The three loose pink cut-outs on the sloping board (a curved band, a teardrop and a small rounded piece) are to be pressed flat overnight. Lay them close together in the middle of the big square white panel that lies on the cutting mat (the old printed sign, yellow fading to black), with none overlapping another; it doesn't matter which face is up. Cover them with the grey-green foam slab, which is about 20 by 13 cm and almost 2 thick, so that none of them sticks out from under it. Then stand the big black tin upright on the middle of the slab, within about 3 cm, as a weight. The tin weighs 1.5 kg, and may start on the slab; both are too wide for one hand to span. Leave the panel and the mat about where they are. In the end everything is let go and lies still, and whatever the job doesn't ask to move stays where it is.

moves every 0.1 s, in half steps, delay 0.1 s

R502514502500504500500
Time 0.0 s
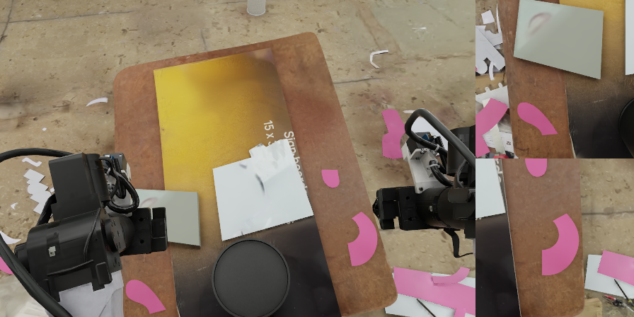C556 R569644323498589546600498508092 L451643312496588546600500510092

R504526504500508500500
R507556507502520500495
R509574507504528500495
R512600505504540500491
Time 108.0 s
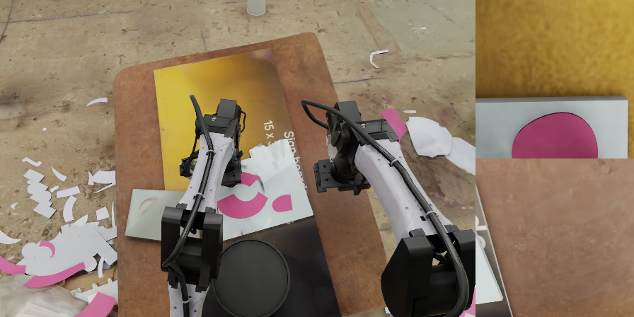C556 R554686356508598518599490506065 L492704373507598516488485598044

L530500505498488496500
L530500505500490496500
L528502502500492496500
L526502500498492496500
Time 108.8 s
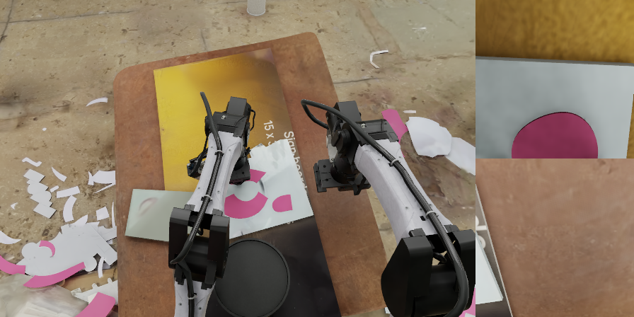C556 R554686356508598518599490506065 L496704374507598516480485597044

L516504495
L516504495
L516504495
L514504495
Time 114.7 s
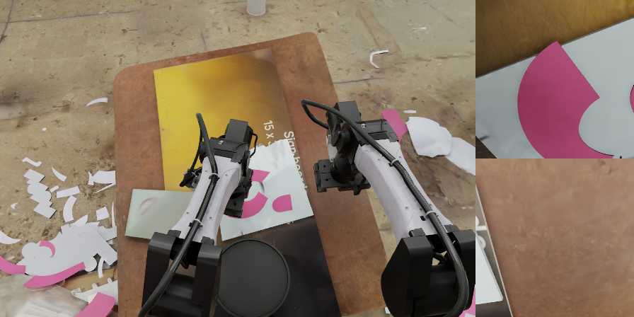C556 R554686356508598518599490506065 L495696350507599515525484595067

L498488500506518503500
L499486508508510501500
L499486508508506501500
L499484508506504501500
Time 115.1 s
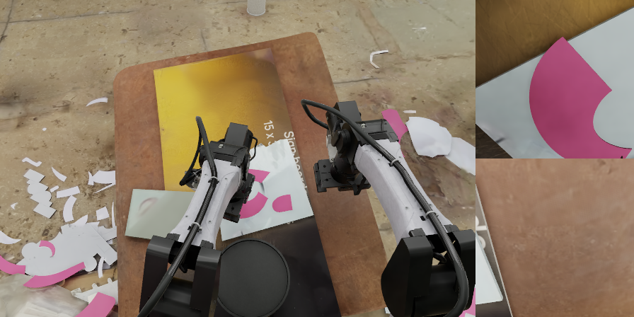C556 R554686356508598518599490506065 L495697349507599514534484593068

L499482510506504501500
L499484510506504501500
L499484510506502501500
L499486508
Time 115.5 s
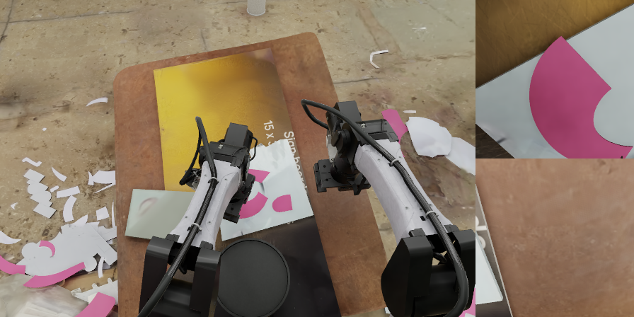C556 R554686356508598518599490506065 L495696349507599515536483592068

L499488508
L499492508
L499496506
hold
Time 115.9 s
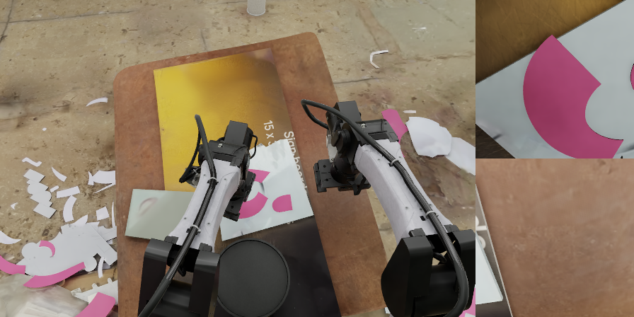C556 R554686356508598518599490506065 L496694350508598517536481592068

L498502500
L498504500
hold
L498504500
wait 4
L501526506
L503544510500502500500
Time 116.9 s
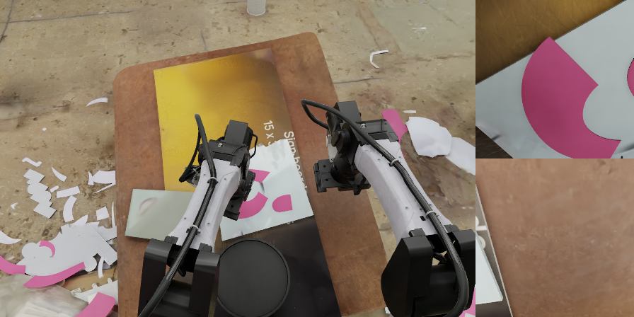C556 R554686356508598518599490506065 L496694351508598519535479591068

L502552502
L499566488488502503500
L497570488486502503500
L497574488486502503500
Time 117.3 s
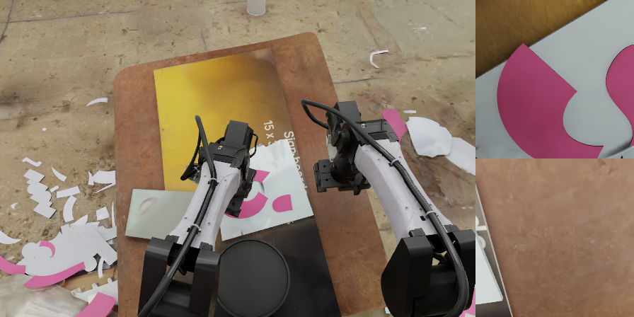C556 R554686356508598518599490506065 L496696354509597523535475590068

L497574484486502503500
L497568484486502503500
L497564484486502503500
L497562484486502503500
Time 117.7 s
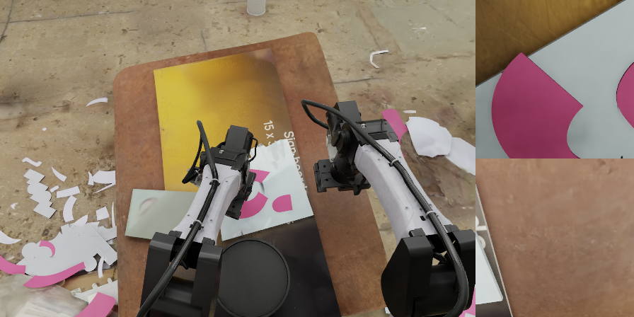C556 R554686356508598518599490506065 L496700354509597523535475590068

L497564484486502503500
L497564484486502503500
L496558482486502503500
L496552480486502503500
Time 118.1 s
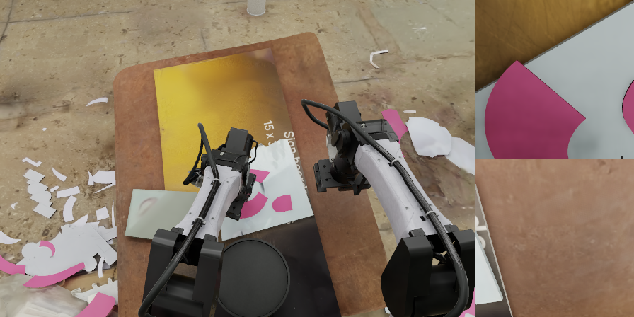C556 R554686356508598518599490506065 L496703355509597523535476590068

L496546482488502503500
L498544482488502503500
L496544480488502503500
L497536484488502503500
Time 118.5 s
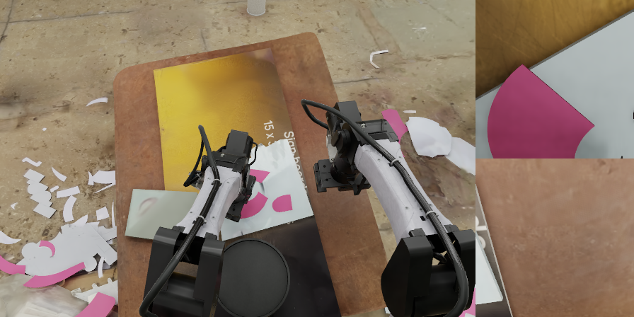C556 R554686356508598518599490506065 L496706354508597521536477591068

L499522490494502501500
L500510496
L500510496
L500512496494500501495
L501514494490500503495
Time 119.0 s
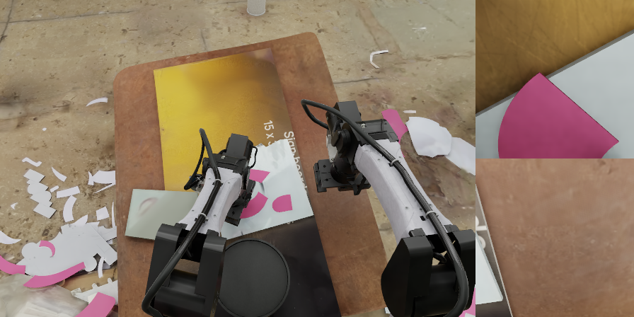C556 R554686356508598518599490506065 L496708353508598519536480591067

L500512496492500501492
L500512498494500501494
L500512496
L498512496
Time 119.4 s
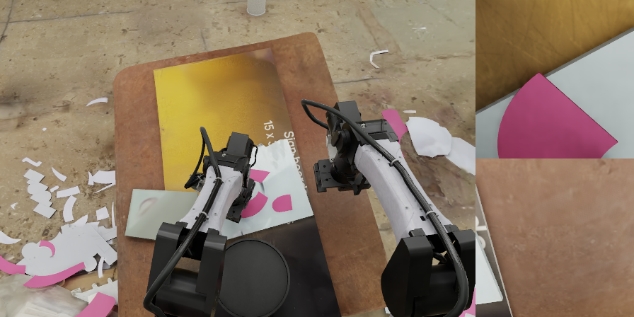C556 R554686356508598518599490506065 L496708353507598518537481591058

L498512496
L499514494
L499514494494500501490
L499512494494500501490
L499512494494500501495
L498512496494498501495
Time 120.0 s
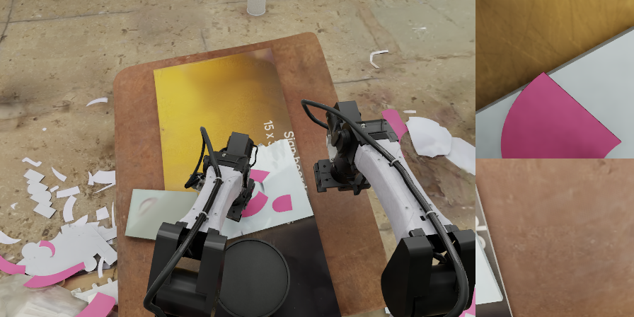C556 R554686356508598518599490506065 L496708353507598517537481591053

L498512496494498501495
L499514494496498502505
L498514496
L499514494
L499514492494498501500
L499514492494498501500
L499514494
L499514494
L499514494
L498506496496498500507
L498498496498498500500
L500490498502498500500
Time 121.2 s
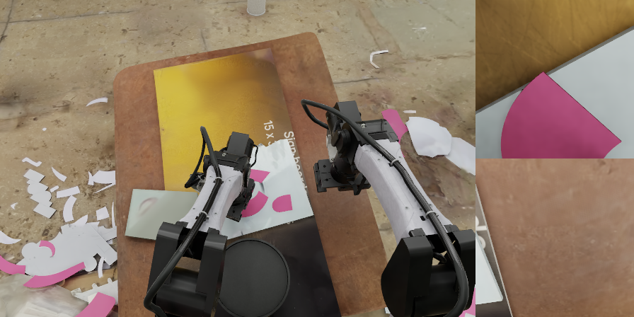C556 R554686356508598518599490506065 L496708353507598517537481591053

L500482500504498498500
L500476500
L500468500506498499500
L500468502506498499500
L500468502506498499500
L502468502506498499500
L500468502506498499500
L500468502506498499500
L500470502506498499500
L501472506508498499500
L501476506506498499500
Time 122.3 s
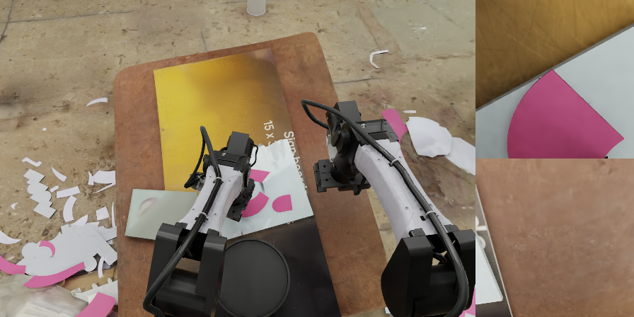C556 R554686356508598518599490506065 L496706353507598518537481591051

L500482504
L500492504
L500500500500500500500
hold
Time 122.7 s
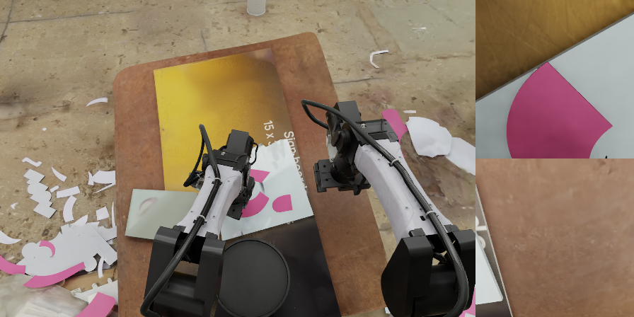C556 R554686356508598518599490506065 L496704353508598519537480591051

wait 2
L503504494498504502516
L505508488496510502516
L505512490496510502508
L505516494496508502500
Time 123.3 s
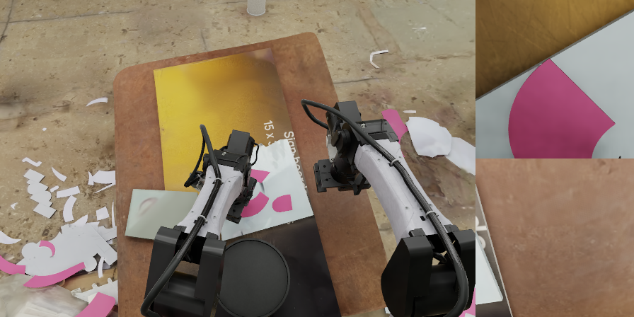C556 R554686356508598518599490506065 L497705352507598518538480590066

L502522496496506502500
L502528496
L500534496496504502500
L500540496494504501500
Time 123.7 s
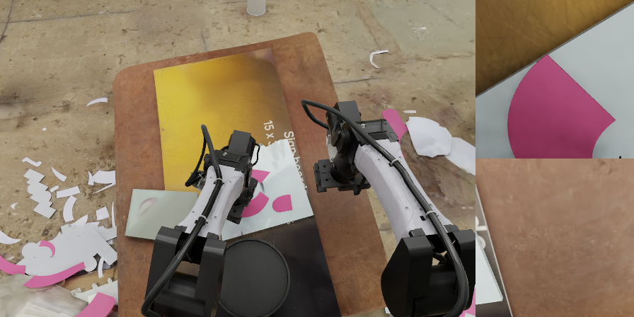C556 R554686356508598518599490506065 L497705352508598519539480590066

L501536494494504501500
L501534494494504501500
L501534494494504501500
L501532494494504501500
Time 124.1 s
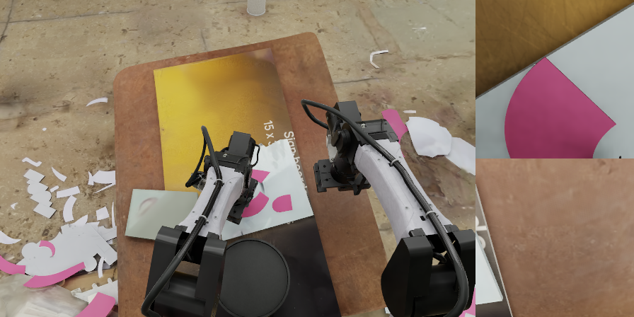C556 R554686356508598518599490506065 L497705353508598519539480590066

L501532494494504501500
L501532494492504501500
L499530494492502501500
L501526494494502501500
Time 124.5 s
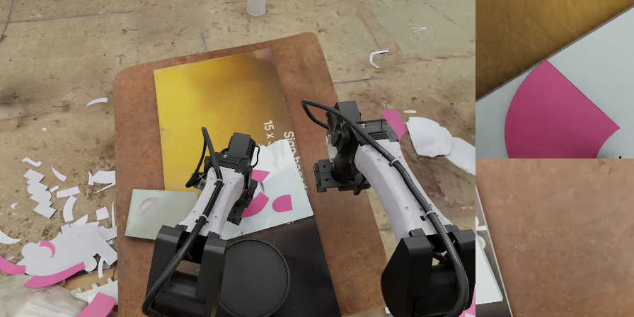C556 R554686356508598518599490506065 L497708352507598518540481590066

L500516496
L500512496
L500512496
L500516496
L501518494
L501518494496500502491
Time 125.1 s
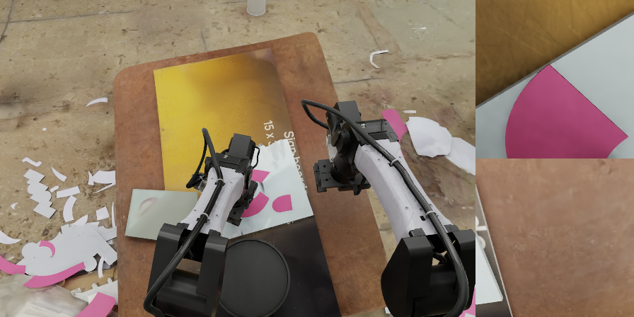C556 R554686356508598518599490506065 L497708353507598518540480589066

L499520492494500501491
L499518490494500501500
L499518490494500501500
L499518492494500501500
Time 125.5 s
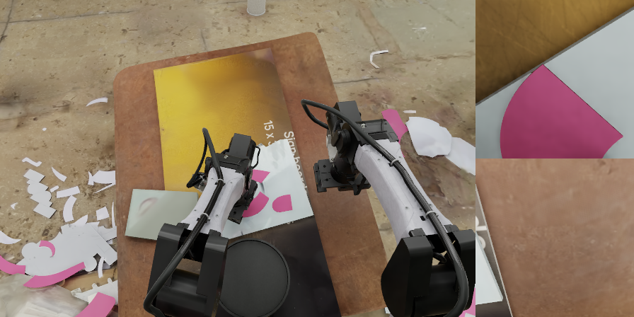C556 R554686356508598518599490506065 L497708353508598518540480589058

L499520492494500501500
L499518492494500501493
L499518492494500501493
L499518492494500501500
L499518492494500501500
L499518492494500501500
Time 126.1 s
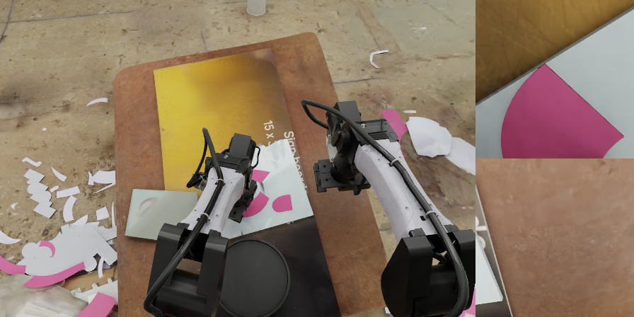C556 R554686356508598518599490506065 L497708353508598518540480589052

L499518492
L499518492
L499518492
L499518492
L499518492494500501500
L499518492
L499518492
L499518492
L499518492
L499518492
L499518492
L499518492
L499518492
L499518492
L499510494496500500500
L499502494498500500500
L498496496500500500500
L500488496502500498500
L500482498
L500474498504500498500
L500474500506500499500
L500474502506500499500
L500474500
L500474500
L500474500
L500474500506500499500
L500476502506500499500
L502476504506500499500
L501476506506500499500
L501478506506500499500
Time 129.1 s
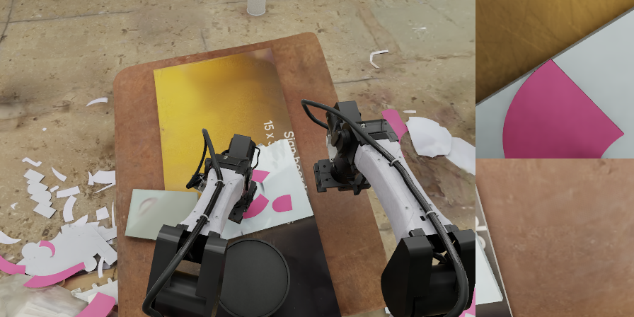C556 R554686356508598518599490506065 L497707352508598519541479589051

L501486506
L500494504
hold
hold
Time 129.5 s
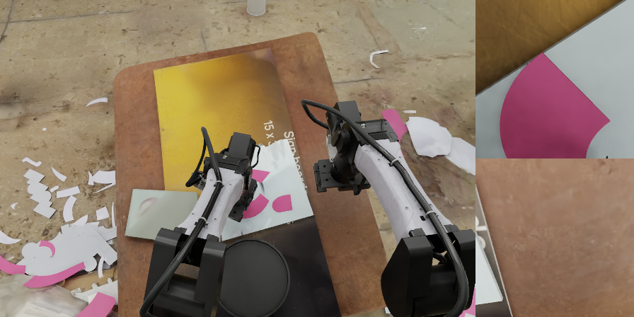C556 R554686356508598518599490506065 L497705352508598521540478589051

L494502495496502502515
L489504489490504503515
L490502495492504501507
L495504510
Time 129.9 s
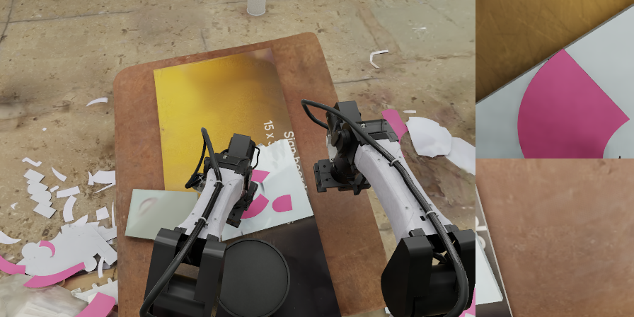C556 R554686356508598518599490506065 L497705349507599516542483589066

L501510516
L501518512
L501524514
L501530512
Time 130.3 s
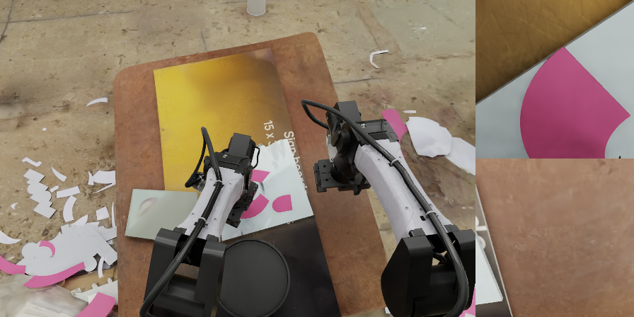C556 R554686356508598518599490506065 L497705350507598517543482588065

L501538510
L499538506
L498538500494500499500
L498538498492500501500
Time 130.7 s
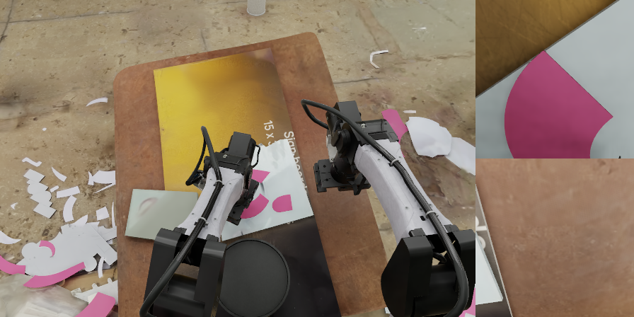C556 R554686356508598518599490506065 L497705352508598520543479588065

L498538496492500501500
L496538496492498501500
L494538495492498501500
L496534496492498501500
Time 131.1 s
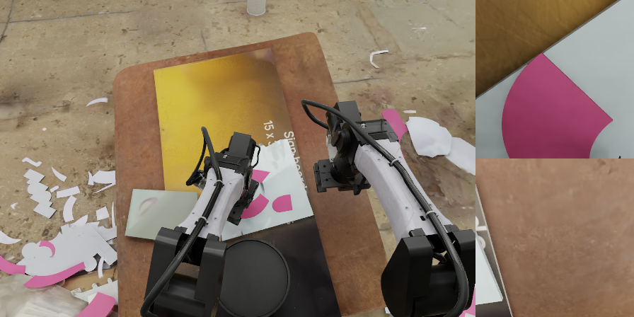C556 R554686356508598518599490506065 L497706352508598519544480588066

L498522496
L498512500
L498512500
L498512500
L498514500
L498518498
L498518498496500500491
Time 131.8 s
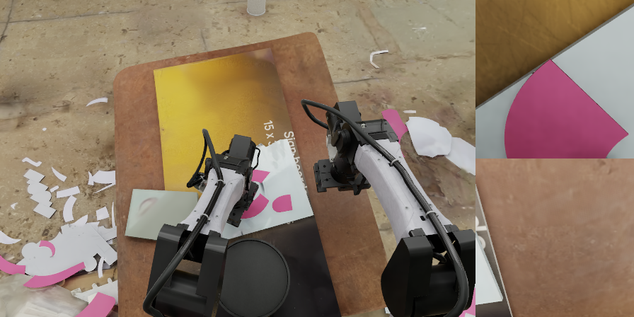C556 R554686356508598518599490506065 L497708352507598518544481588066

L498518496496500500491
L497518492
L497518492
L497518492
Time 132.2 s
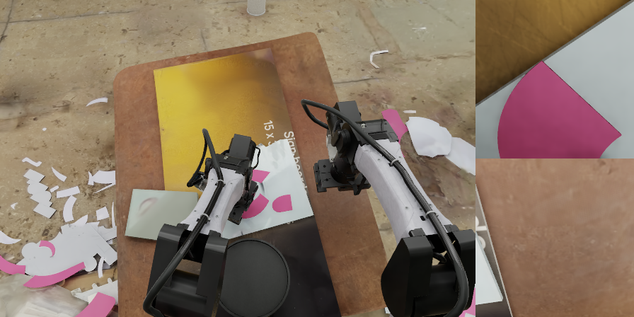C556 R554686356508598518599490506065 L497708352508598518544480588058

L497518492
L497518492494498499491
L497518492494498499491
L497518492
L497518492
L497518492
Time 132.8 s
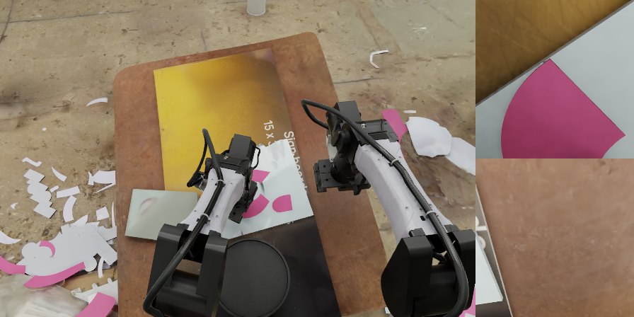C556 R554686356508598518599490506065 L497708352508598518544480588051

L497518492
L497518492
L497518492
L497518492
L497518492
L497518492
L497518492
L497518492
L497518492
L501514494494494499500
L504510496494490497500
L516504503494480495500
L527500510493470493500
L534498519495462493500
L538498523497462492500
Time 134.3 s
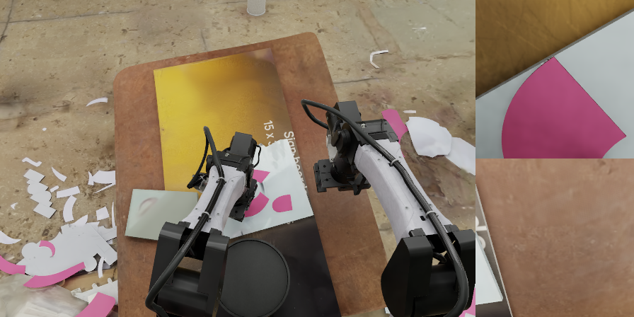C556 R554686356508598518599490506065 L499707354507598516532482593050

L538498519499466494500
L535500515497472494500
L529502511496476496500
L527502510498478496500
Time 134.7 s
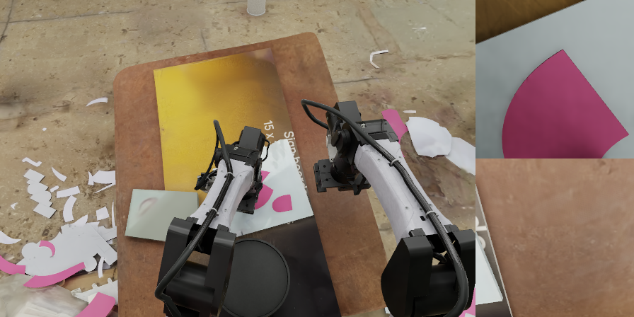C556 R554686356508598518599490506065 L503707357508598518518481597050

L525502508498480496500
L522502506496484498500
L522502506496486498500
L522502506498486498500
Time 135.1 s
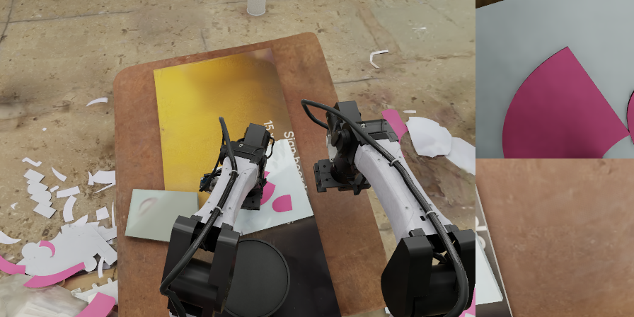C556 R554686356508598518599490506065 L505706358508598518510481598049

L518504504498490498500
L514504501498494500500
L512504499
L512504499
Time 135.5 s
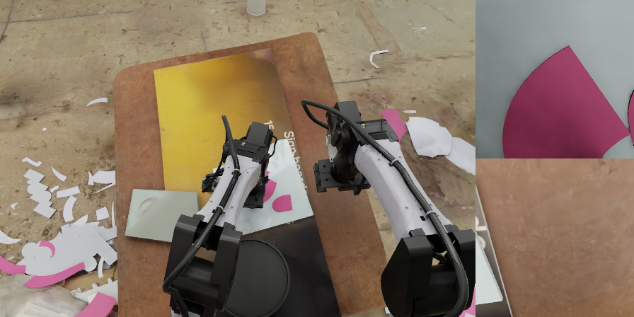C556 R554686356508598518599490506065 L506706359508598518505481598049

L510504499
L510504499
L508506497
L508506497
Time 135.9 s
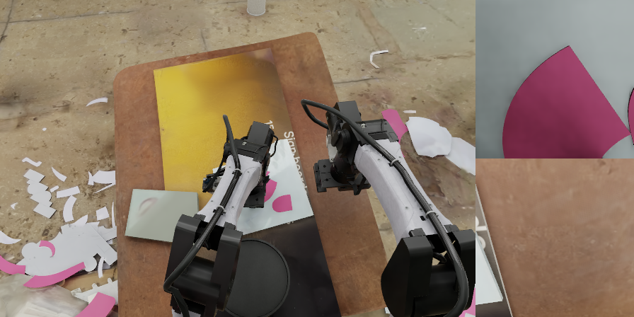C556 R554686356508598518599490506065 L506706359508598518504481598049

L508506497
L508504495
L508502495
L510500497
L510500497
L508500497
L508500497
L508502497498500500506
L506502497498500500506
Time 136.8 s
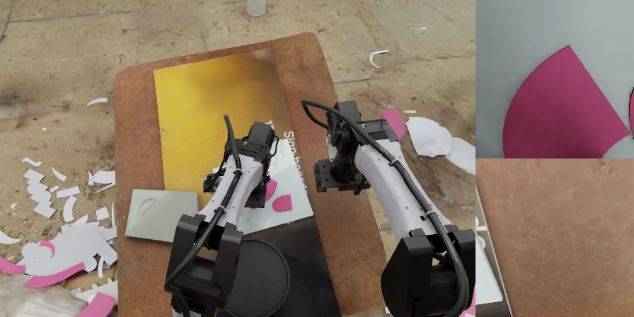C556 R554686356508598518599490506065 L507706359507598518504482598050

L504502498
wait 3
L502490502502500498500
L502480502504500498500
L504466504508500497500
L503452506512500495500
L503436506514500495500
L501420506519502494500
L476404500521518492500
